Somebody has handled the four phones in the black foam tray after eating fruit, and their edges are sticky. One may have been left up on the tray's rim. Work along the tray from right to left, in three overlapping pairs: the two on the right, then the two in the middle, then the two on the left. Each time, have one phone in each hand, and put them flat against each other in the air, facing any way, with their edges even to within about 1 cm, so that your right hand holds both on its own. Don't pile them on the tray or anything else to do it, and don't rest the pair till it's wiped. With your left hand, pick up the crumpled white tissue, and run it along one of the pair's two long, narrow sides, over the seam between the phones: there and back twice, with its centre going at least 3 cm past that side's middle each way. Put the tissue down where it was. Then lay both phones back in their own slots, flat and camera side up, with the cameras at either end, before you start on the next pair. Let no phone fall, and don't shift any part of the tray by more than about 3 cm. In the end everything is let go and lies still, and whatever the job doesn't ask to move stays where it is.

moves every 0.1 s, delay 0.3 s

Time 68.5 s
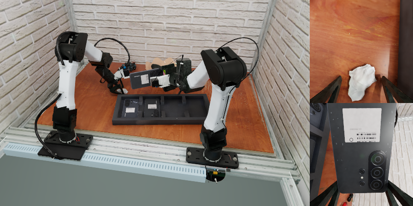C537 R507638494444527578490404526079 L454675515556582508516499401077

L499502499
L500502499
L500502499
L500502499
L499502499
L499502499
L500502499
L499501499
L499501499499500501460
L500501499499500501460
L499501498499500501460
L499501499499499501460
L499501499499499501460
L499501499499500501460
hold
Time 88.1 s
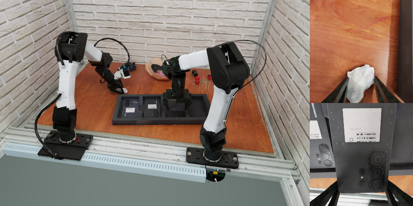C537 R526660452502599511600498501079 L454675515557582508516499401049

R493500505 L499501500500500501529
R487501510500499500490 L499501500500500501529
R483501514 L498499499499500501525
R480500519501498501490 L498499500
R485496517502499502490 L498490498499499501500
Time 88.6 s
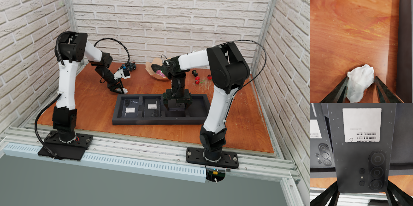C537 R526661451502599510600498502079 L454675514557582507516497401076

R490495513503500502490 L498480497498500501500
R493495510503501502490 L499464516506494494500
R493495509503501502490 L502448536516489487500
R493495509503501502490 L496434549525481476500
R493495509503501502490 L490424555531476467500
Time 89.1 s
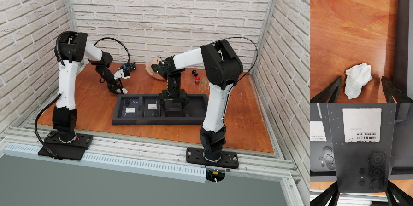C537 R522662454503600509600497504079 L453675513554584504518494402076

R494496508502501502490 L482416544534477460500
R496498506 L478407537538479457500
R498500503 L476395519542486457500
L474382504547491459500
L476377482550498464500
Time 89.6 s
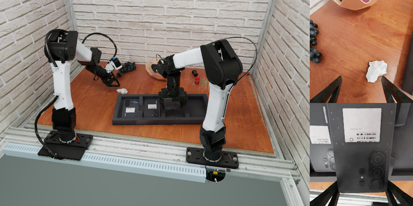C537 R521661456502599511600498504079 L443662524564564542552505414076

L477377463552503470500
L480393445548505477500
L481409433544506484500
L491428446536507491500
L501442466529508498500
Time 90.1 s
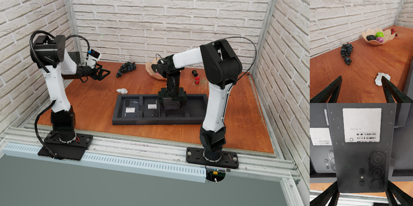C537 R521661456501599511600498503079 L430639519568518571571507430076

L509454484523509502500
L509466487518508503500
L508471489515507503500
L507474490514506504500
L506478491513504504500
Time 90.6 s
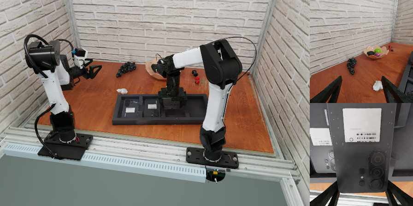C537 R521661456501599511600498503079 L425627509569497573572513432076

L504482494510503503500
L502489497507501502500
L500495500504500501500
L499498501
L499500502
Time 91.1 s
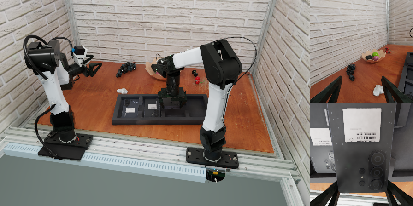C537 R521661456501599511600498503079 L427621506573491568568522430076

L499502502
L499502502
L499502502
L499502502
L499502502
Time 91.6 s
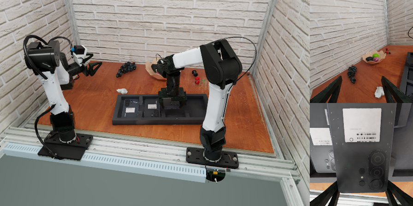C537 R521661456501599511600499503079 L427620506573489567568524431076

L499502502
L499502502
L499502502
L499502502
L499502502
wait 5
R499507502501500500490
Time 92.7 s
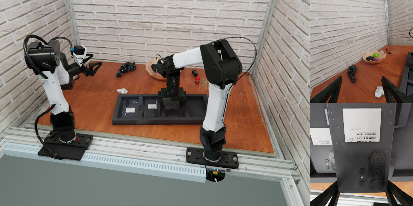C537 R521661456501599511600499503079 L427620506573490568568524431076

R497514504502500501490
R499519502
R503523496499501499490
R505520494498501498490
R504515497498501498490
R503512501
R502511503
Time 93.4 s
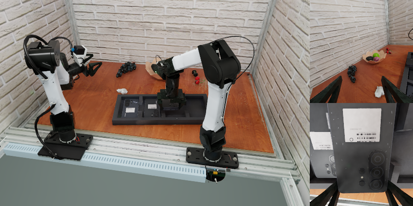C537 R520665458500599513600500503079 L427620506573490568568524431076

R502511502
R502509501
R502508501
R502507500
R502506500
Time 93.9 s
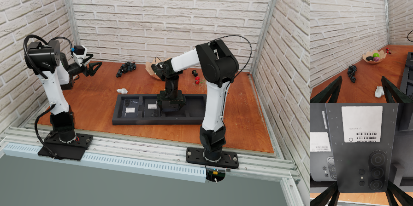C537 R519666458500599512600499503079 L427620506573490568568524431076

R502506500
R503505500
R503505499
R503503499
R503502497
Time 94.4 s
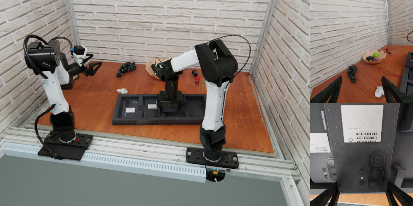C537 R519667459500599512600499502079 L427620506573490568568524431076

R503502497
R503502497
R503502497
R503502496
R503501497
R503501497
R503501497
R503501497
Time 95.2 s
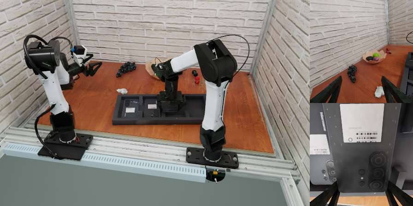C537 R519668459500599512600499502079 L427620506573490568568524431076

R502500497
R502500497
R502500497
R502500497
R502500497
R502500497
R502500497
R501497498
R501495499
R501492498
R501489497
R503485493496500499490
R504481488493500499490
R503477488492500500490
R499475491493500502490
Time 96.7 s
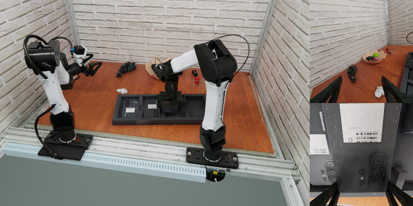C537 R520668459501599512600499503079 L427620506573490568568524431076

R496478495496500504490
R493483498499499504490
R491486502501499505490
R490486504502499505490
R490486504502499505490
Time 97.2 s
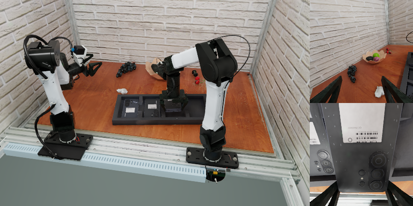C537 R523664455505600502600495501079 L427620506573490568568524431076

R489486504502499505490
R490488505503499505490
R490489509505499505490
R492492510505499504490
R494496508504499503490
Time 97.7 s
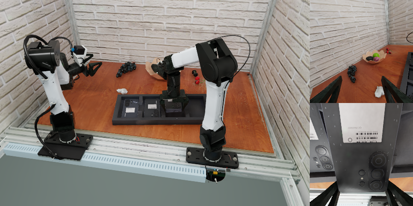C537 R523663453505600499600496502079 L427620506573490568568524431076

R496500506
R498501504
R499501502
hold
hold
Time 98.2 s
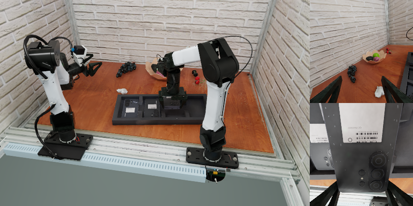C537 R521660455501600503600499502079 L427620506573490568568524431076

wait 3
R507502494
R512502489
R517503483498500500490
R520504480
R515504484497500500490
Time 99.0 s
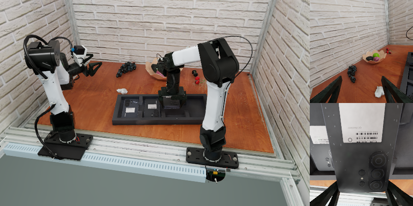C537 R521660455500600504600500503079 L427620506573490568568524431076

R509505488497500499490
R503504492497500499490
R503505493497500499490
R503505493497500499490
R503505493497500499490
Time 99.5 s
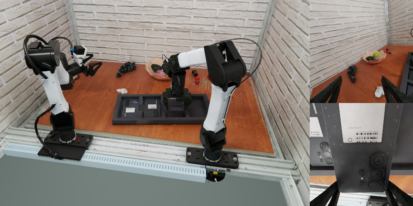C537 R525660452499600504600501502079 L427620506573490568568524431076

R502504494
R502503495
R501502497
R501502498
hold
hold
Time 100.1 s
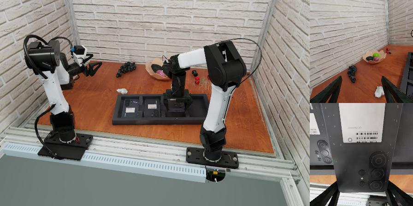C537 R526661451500600503600500502079 L427620506573490568568524431076

hold
R499508502501500501490
R498516504
R499520503
R499520503500500501490
R498515507
R497511509
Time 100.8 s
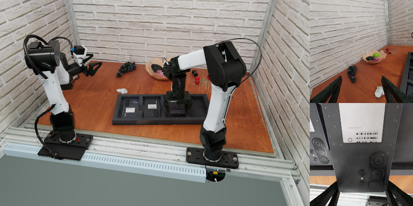C537 R526664449500600501600500502079 L427620506573490568568524431076

R496508513
R495506514
R496504512
R496501511
R495498511
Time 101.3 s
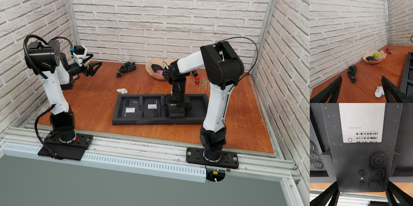C537 R526668450500600500600500503079 L427620506573490568568524431076

R496498511
R496498511
R496498510
R496498507
R498499503
hold
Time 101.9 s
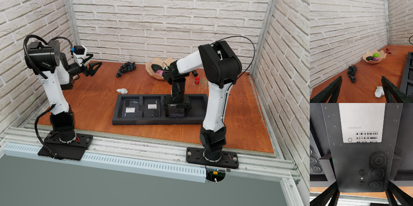C537 R526669452499600501600500502079 L427620506573490568568524431076

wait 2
R500502503
R500504507501500499490
R500507508504500500490
R500508507507501500490
R501508503507501500490
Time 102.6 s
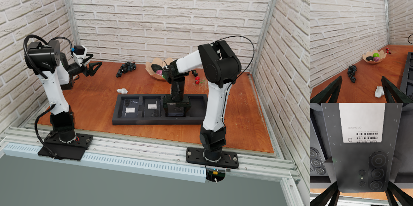C537 R525669453499600501600501502079 L427620506573490568568524431076

R502509501508501499490
R503508500507501499490
R503507498506501499490
R502505498504501499490
R502503498503501499490
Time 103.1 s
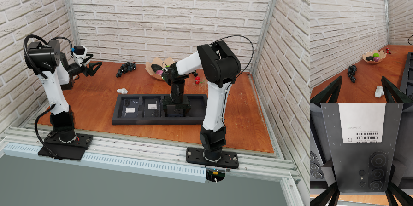C537 R525672454499600505600501503079 L427620506573490568568524431076

R502502498502501499490
R503502498
R503502498
R503502498
R503502498
R503501498
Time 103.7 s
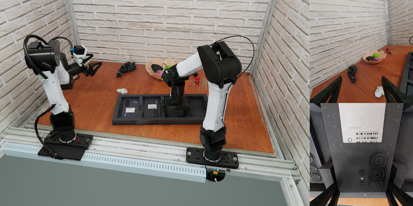C537 R525672454499600507600501503079 L427620506573490568568524431076

R502500498
R502499498
R502499498
R502499498
R502499499
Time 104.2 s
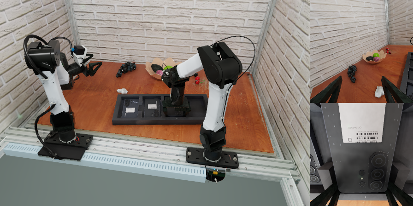C537 R525673454499600509600501502079 L427620506573490568568524431076

R501499499
hold
hold
hold
R500499500500500500514
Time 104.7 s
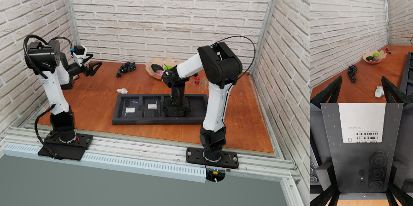C537 R526673453500600509600500502079 L427620506573490568568524431076

hold
R501494501502500499500
R503492501502500498495
R503486502509500498495
R502481502515500497500
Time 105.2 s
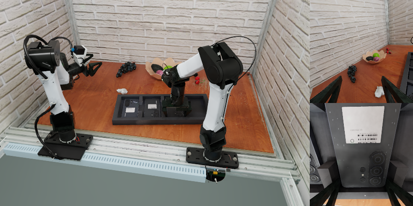C537 R525673453499600509600501501085 L427620506573490568568524431076

R500485502511499498500
R501492502503500498500
R502498514
R500498524497500499500
R499498532497500499500
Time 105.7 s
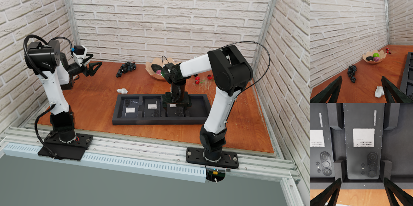C537 R525664456500596527600499503081 L427620506573490568568524431076

R499501531495499499500
R499503530494498499500
R498504529494498500500
R498511517494498500500
R497518506495498501500
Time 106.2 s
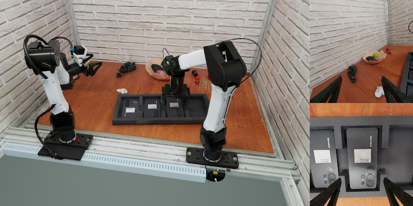C537 R525659469501596529600499500081 L427620506573490568568524431076

R498524495494498501500
R499528492494498501500
R499528491493498501500
R498523493493498501500
R497518496494498501500
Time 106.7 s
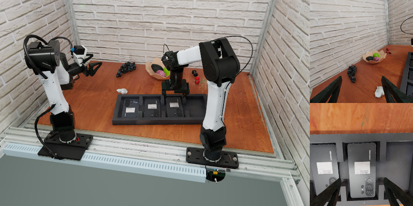C537 R525660475501595530600498501081 L427620506573490568568524431076

R497517495494499501500
R497517495494499501500
R497517495494499501500
R498515495495499501500
R499509496496499502500
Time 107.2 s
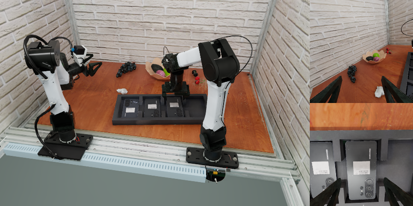C537 R526662474502596528600498501081 L427620506573490568568524431076

R500504497
R500502499
hold
hold
hold
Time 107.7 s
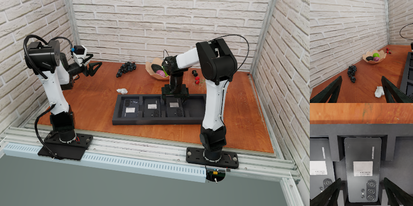C537 R525665473500597524600500502081 L427620506573490568568524431076

hold
hold
R501506500501500500511
R501511502502500500511
R501515500501500500506
R501514501
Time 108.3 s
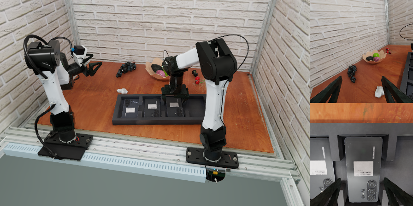C537 R525666473500597524600500502086 L427620506573490568568524431076

R501511502501501500500
R501508503
R500504504
R500502503
R500500503
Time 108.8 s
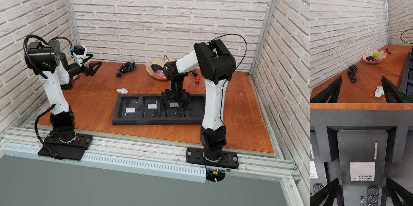C537 R525672471500597523600499502092 L427620506573490568568524431076

hold
hold
hold
R501499501500500499460
R501499501500500499460
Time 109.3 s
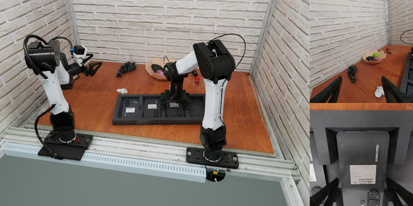C537 R525672472500597524600500502092 L427620506573490568568524431076

R500499500500500500460
R501499501500500500460
R500499501500500500460
R500499501
hold
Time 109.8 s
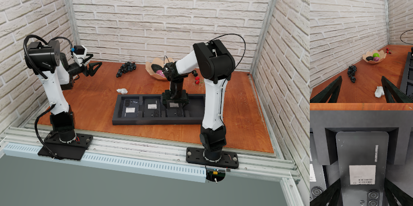C537 R525672472500597524600500502078 L427620506573490568568524431076

R501498501
R501497501
R502492501499500499490
R502487500
R503477500497500498490
R503468500
R502461507501499500490
R502460511504498501490
R517468504501496501490
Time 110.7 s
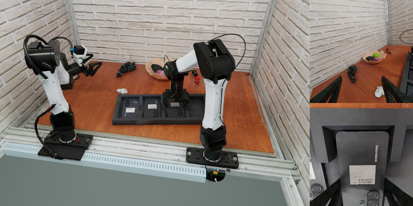C537 R526669472502598520600498502078 L427620506573490568568524431076

R530475495498494501490
R548479488495494501490
R556481485494494501490
R553487486495496502490
R546492488496498502490
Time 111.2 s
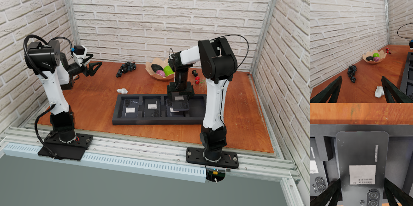C537 R536662473502599516600497502078 L427620506573490568568524431076

R526502490498498502490
R511510491499497502490
R499508493500496502490
R496502498502497503490
R495497503503498502490
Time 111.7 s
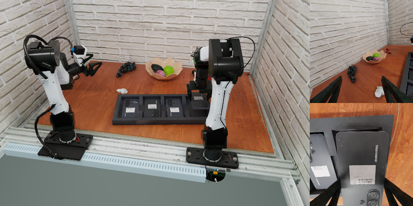C537 R556662470503600509600497498078 L427620506573490568568524431076

R495497502503498502490
R496497501502498502490
R496497500502498502490
R497497500
R498496499
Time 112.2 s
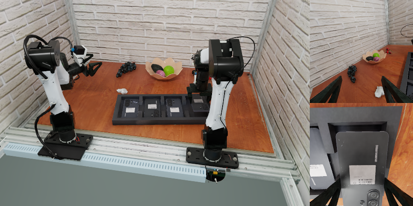C537 R555664470501600509600499500078 L427620506573490568568524431076

R498496500
R499496501
R500497501
hold
hold
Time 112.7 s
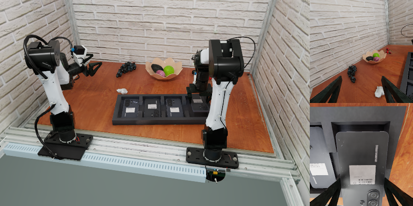C537 R554663469500600510600500502078 L427620506573490568568524431076

hold
R500505500501500499490
R499511500
R500516499
R500517501
R500515503
R500513505500500498490
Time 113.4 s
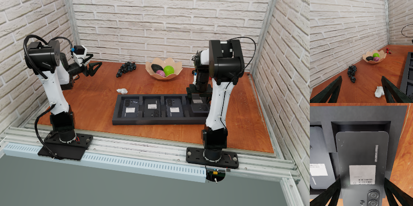C537 R554666468500599510600500502078 L427620506573490568568524431076

R500510510
R500509514
R499507517
R498502523
R498502520
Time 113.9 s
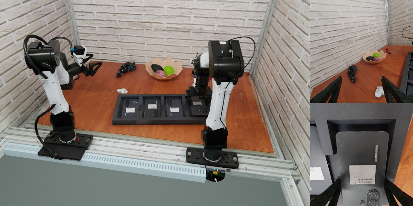C537 R554669469500599511600500502078 L427620506573490568568524431076

R499506513
R499510508501501499490
R497511508
R497511508504501499490
R498513507505501499490
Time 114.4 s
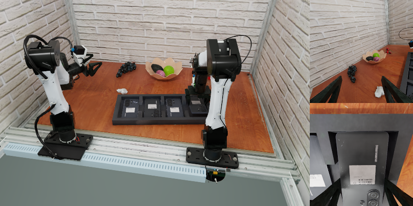C537 R554669473500599510600500502078 L427620506573490568568524431076

R499512507506501499490
R499508507507501499490
R499505506507501499490
R499504505507501499490
R500504503507501499490
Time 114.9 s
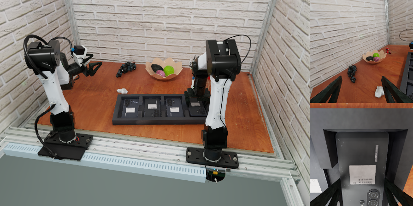C537 R553673473500599514600500503078 L427620506573490568568524431076

R500503502506501499490
R500502500505501499490
R500501498504501499490
R500501500503501499490
hold
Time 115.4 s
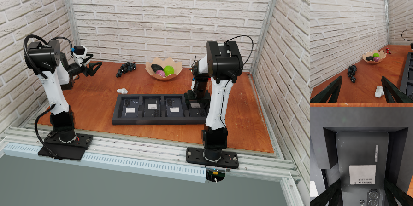C537 R553674473500598520600500503078 L427620506573490568568524431076

R500500504
R500500504
R500500504
R500500503
R500501502
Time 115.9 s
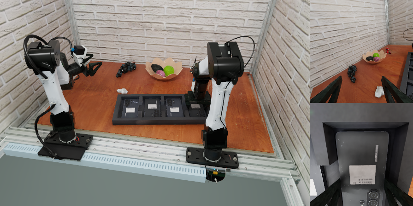C537 R553674472500598522600500503078 L427620506573490568568524431076

hold
hold
hold
hold
hold
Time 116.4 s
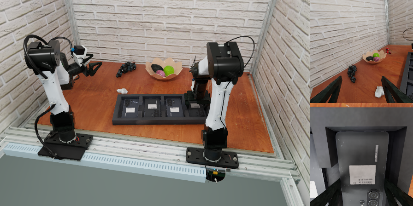C537 R553674473500597523600499502078 L427620506573490568568524431076

R500501499500500500514
R500501499500500500509
R500501499500500500508
R500501498
R500501497
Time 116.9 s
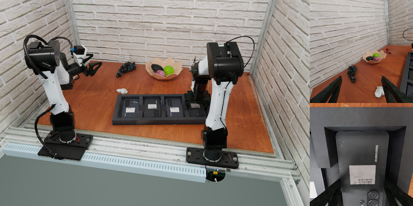C537 R553674473501597524600499502088 L427620506573490568568524431076

R500501497
R500501497
R500498496498500500500
R500496495497500500500
R501487492496500500500
R501479490495500500500
R494466497497502500500
